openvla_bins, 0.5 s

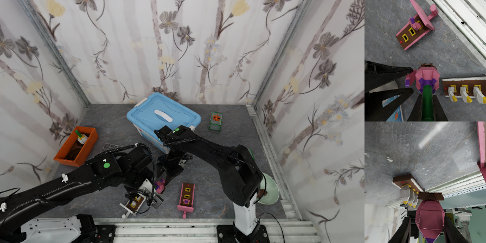R -81 244 685, -41 84 34, 71 53 -46, 43. L -120 250 626, 36 53 77, -66 73 -19, 14. Camera 803, 1 -63 -77

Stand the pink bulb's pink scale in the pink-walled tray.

127 133 133 125 130 126 105 128 128 128 128 128 128 0
